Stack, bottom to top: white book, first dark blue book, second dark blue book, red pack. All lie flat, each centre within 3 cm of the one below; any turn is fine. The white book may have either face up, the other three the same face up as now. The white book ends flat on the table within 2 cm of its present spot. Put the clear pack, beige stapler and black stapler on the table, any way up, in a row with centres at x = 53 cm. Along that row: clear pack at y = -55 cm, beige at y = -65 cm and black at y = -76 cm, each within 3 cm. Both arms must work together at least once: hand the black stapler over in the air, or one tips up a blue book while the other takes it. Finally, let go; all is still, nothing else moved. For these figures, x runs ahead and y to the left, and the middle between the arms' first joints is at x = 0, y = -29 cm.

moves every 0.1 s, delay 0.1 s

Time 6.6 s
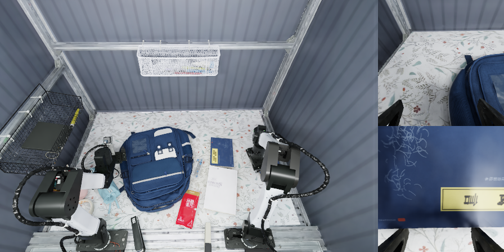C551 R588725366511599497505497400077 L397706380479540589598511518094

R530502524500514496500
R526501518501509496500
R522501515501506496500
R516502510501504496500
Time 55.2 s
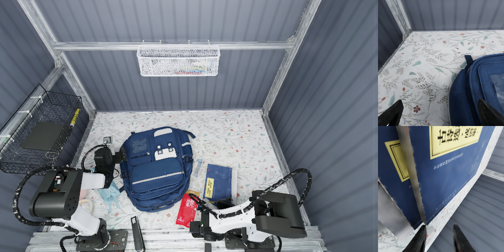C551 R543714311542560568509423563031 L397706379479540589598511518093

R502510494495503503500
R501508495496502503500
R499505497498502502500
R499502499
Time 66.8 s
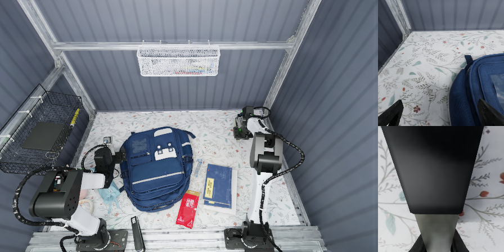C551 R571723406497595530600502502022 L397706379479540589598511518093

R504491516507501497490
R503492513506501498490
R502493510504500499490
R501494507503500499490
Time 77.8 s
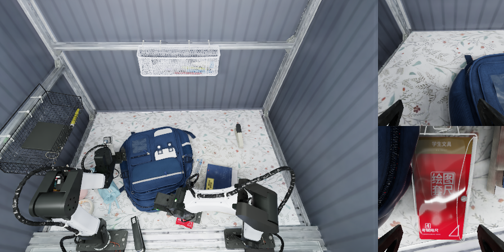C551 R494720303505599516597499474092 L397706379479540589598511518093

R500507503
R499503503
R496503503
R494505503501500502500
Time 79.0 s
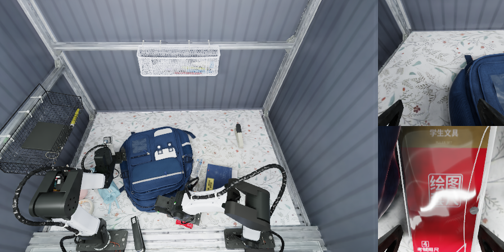C551 R494726303505599516597500474092 L397706379479540589598511518093

R502506501
R502506501
R502506501
R503506501
R503506501
R503506501
R503506501
R503506501
R502506501
R503506501
R502506501
R502506501500500499460
R502506501500500499460
R503506501500500499460
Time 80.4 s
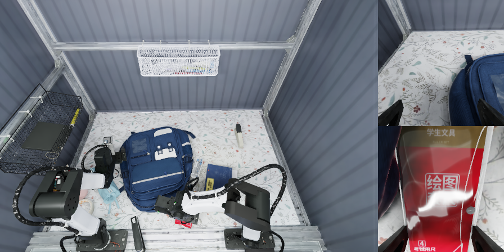C551 R494726303505598517597500474076 L397706379479540589598511518093

R502506501500500499460
R502506500499500499460
R502506501
R502506500
R502506500
R502506500
R502506500
R502506500
R502506500
R502506500
R502506500
R502506500
R502506500
R502506500
R502506500
R504503499499499498490 L500502494494500500500
R506500499 L500504488489500500500
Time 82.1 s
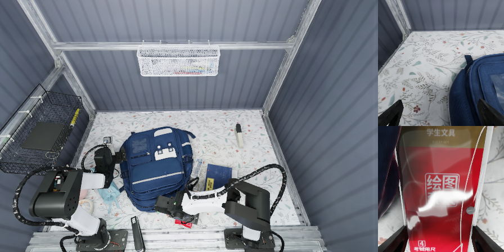C551 R494726303505598517597500474076 L397706379479541589598512518093

R505497499 L503488486487502503500
R504494499499500498490 L506471489489504505500
R506494496 L522461491490512512465
R508493492499501499490 L537463489489519518465
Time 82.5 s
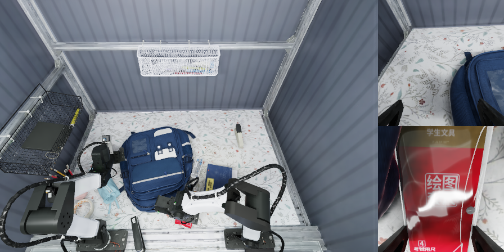C551 R494726303505598517597500474076 L401694377482545587598518511068

R516488488499501496490 L556478481485527524482
R524483483499500494490 L564488476484531529500
R521469488498497494490 L565496468483533531500
R516457495499495496490 L562499464484533532500
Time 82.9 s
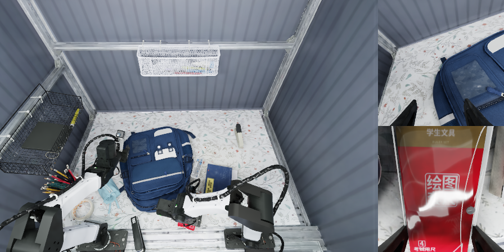C551 R499724299509598516597495475076 L422688372499551586590537480059

R512453512499488501490 L555501457485533532500
R511453525500481504490 L551502453486533532500
R526464541500475505490 L544505447486533532500
R538473549501471504490 L538507443487533532500
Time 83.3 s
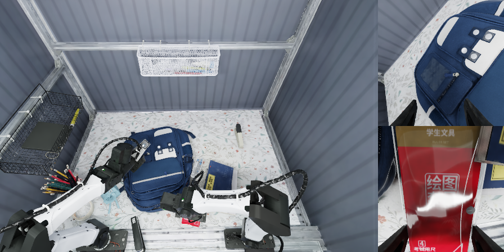C551 R505711308503599516599499487076 L445687356516564575557556440059

R552483548500470502490 L529510439487532532500
R557489542500469500490 L523511437487532531500
R551492537501473501490 L515512435487532531500
R545493534503478503490 L510512433488532531500
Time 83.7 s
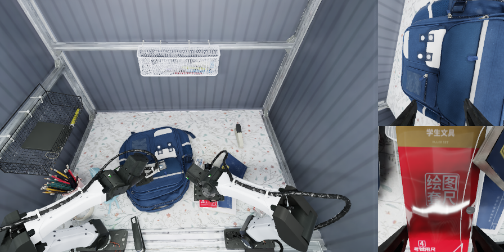C551 R526710322502599515600497503076 L458690336523577560514558420059

R528500527505486504490 L501514431488532531500
R514505522506492505490 L495514431488532531500
R501509514506495505490 L486515432488532531500
R495510511505498505490 L481515433489532531500
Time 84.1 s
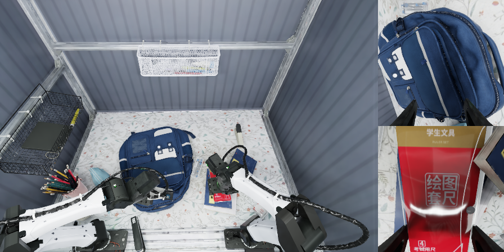C551 R534713325502599514600497508076 L462693317522587545474550417059

R495507508504499504490 L474517433488532531500
R495504505502500503490 L470517434487533531500
R495499506502500503490 L465519436487532530500
R494496507503500503490 L462520438487532530500
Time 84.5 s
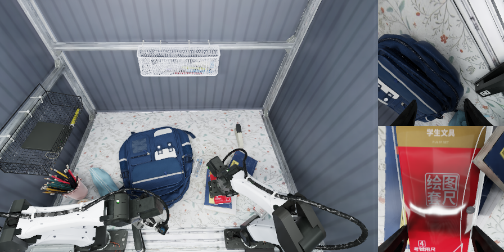C551 R535717324502599513600497508076 L458699294512595528431529433059

R494495508503499503490 L458522444488531529500
R494495508503499503490 L454525450489529529500
R494495508503500503490 L458523466493521525500
R494495508504500504490 L465518479497514520500
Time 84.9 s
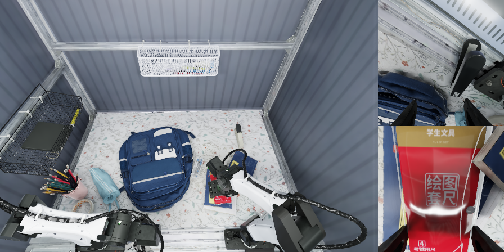C551 R535717324502599513600497508076 L452704279502598519412511454059

R494495508503500503490 L474511491499507514500
R495495507503499503490 L477507497500504511500
R496495505502500503490 L479504500500502510500
R497495504 L480504500500501510500
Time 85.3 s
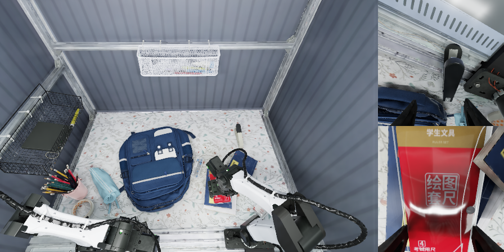C551 R534717325500599515600499508076 L450706277499598518409507459059

R497496504 L481503500500501510500
R498496503 L481503501500501510500
R498496503 L482503501501501509500
R499497502 L485502501501501507500
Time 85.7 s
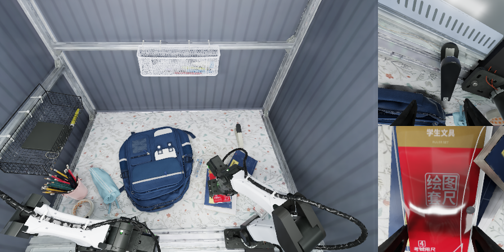C551 R534716325499599516600500508076 L447707277494598518409502459059

R499498501 L490501501501500505500
L495500501
hold
hold
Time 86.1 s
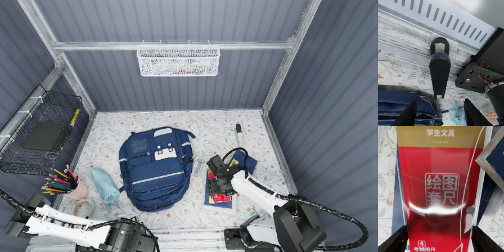C551 R533716326498599516600500508076 L445707277491598519408499460059

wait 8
R499501499
R497501499500502499490
R494501498
R490501497499503499490
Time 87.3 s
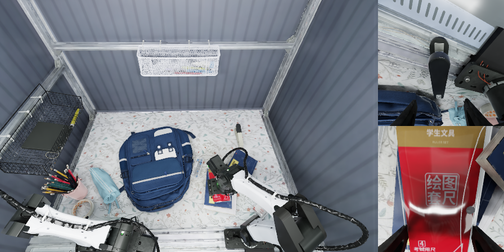C551 R532715326498599517600501508076 L445707277491598519408499460059

R488500496498503498490
R488499495497503496490
R487496498497500496490
R486494502496498495490
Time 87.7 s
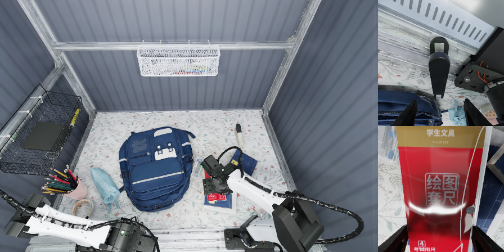C551 R526713326497598517600502509076 L445707277491598519409499460059

R489495519497495496490
R492497534497493496490
R500503549497492496490
R506506558496492496490
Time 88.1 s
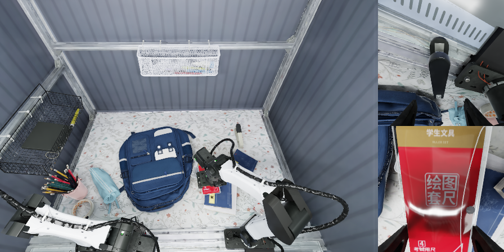C551 R522709341498598517599500513076 L445707277491598519409499459059

R508508560495492497490
R508509559495492498490
R510512555495492499490
R513516551494492499490
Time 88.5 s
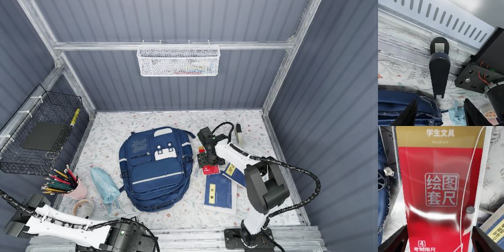C551 R524709362498598518599499515076 L445707277491598519409499459059

R516519549494493499490
R516521549495494499490
R512522545497496500490
R508522540499497501490
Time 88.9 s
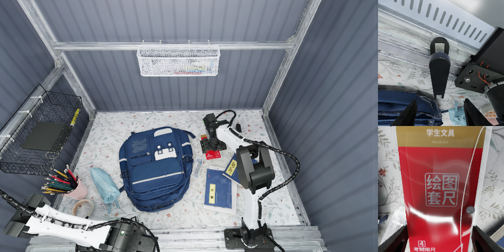C551 R529713382498598519599499517076 L445707277491598519409499459059

R503526523499498501490
R500529512499498501490
R499531501
R499532496497499501490
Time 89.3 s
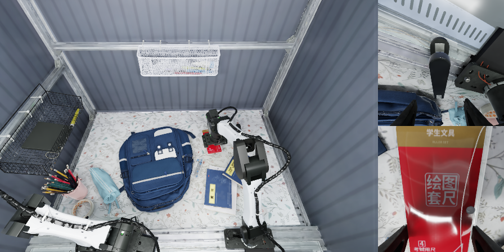C551 R531717390497598521598499517076 L445707277491598519409499459059

R500531490495499500490
R501529487493499499490
R501525488493499499490
R501521489494499500490
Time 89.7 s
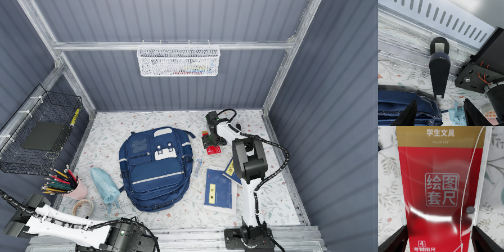C551 R531720389497598520598499517076 L445707277491598519409499459059

R501520489494499500490
R501519489495499500490
R500519489495499500490
R501519489495499500490
R501516491495499500490
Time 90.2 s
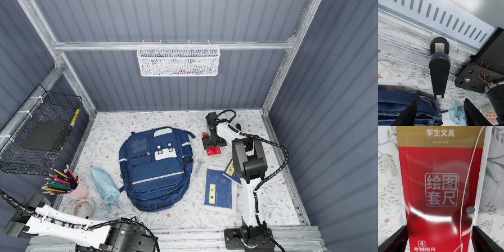C551 R531723388498598518598499518076 L445707277491598519409499459059

R500510495497500500490
R499504498
hold
hold
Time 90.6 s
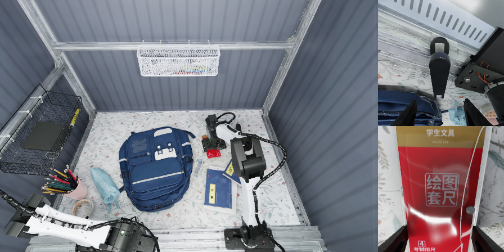C551 R531725387497599516598500518076 L445707277491598519409499459059

hold
R500499499500500500518
R501499499500500500518
R500499500500500500516
hold
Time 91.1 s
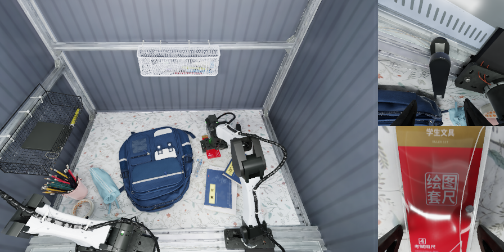C551 R531725387497599516598500518092 L445707277491598519409499459059

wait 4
R501496497498500499500
R502493493496500499500
R504482492496500498500
R505470494497500497500
R507454494502498494500
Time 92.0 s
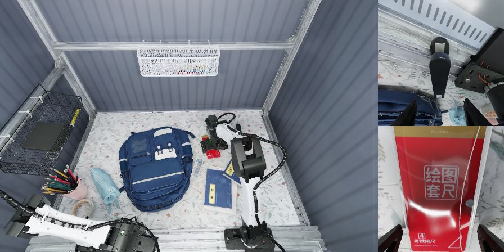C551 R531724385499599511598499518092 L445707277491598519409499459059

R510440493507497491500
R516431483513494485460
R519428476517491480460
R525440458517488474471
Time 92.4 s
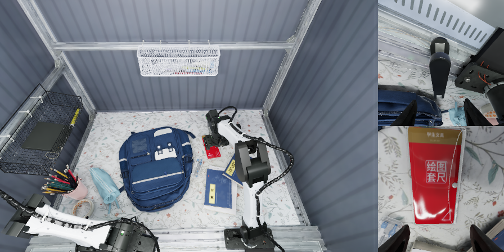C551 R534707381506598521597489522054 L445707277491598519409499459059

R530453448516487470491
R536467441515487468495
R538472442516487468500
R540477443517488468500
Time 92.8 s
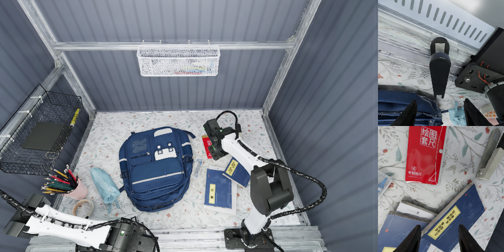C551 R541697359527590534586462534045 L445707277491598519409499459059

R541481444518488468500
R542491447517488469500
R542499449516489471500
R535508460514491476500
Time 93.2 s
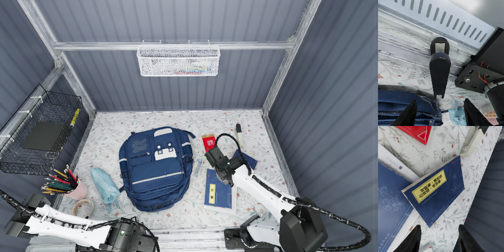C551 R553698335542574552563434541045 L445707277491598519409499459059

R527514470513492482500
R517517485510495488500
R510518496508497494500
R505515505507499497500
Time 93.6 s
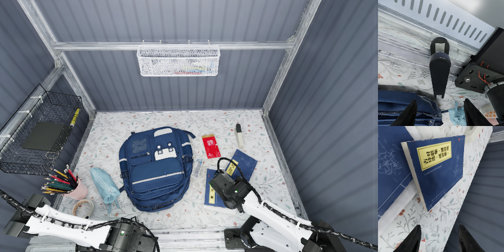C551 R558706327545568558553427544045 L445707277491598519409499459059

R503514508506500498500
R503511507505500497500
R505509504504501496500
R507506502503501496500
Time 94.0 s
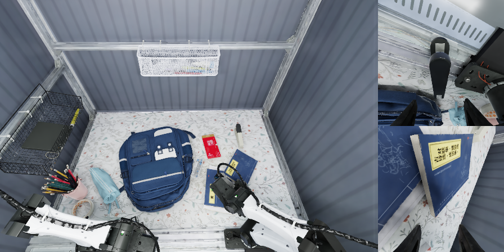C551 R558712327544567559552427544045 L445707277491598519409499459059

R508503500502502495500
R507500501502502495500
R506497502503502496500
R505496502504502497500
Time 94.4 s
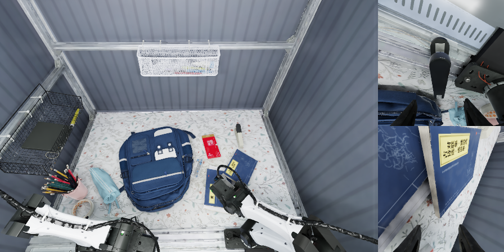C551 R559714327546568558551427546045 L445707277491598519409499459059

R505495502504502497500
R505495502504502497500
R506495502504502497500
R505496502504502497500
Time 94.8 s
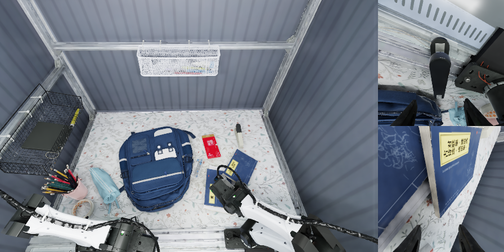C551 R560713327547566559550425544045 L445707277491598519409499459059

R504497501503501498500
R502498501
hold
hold
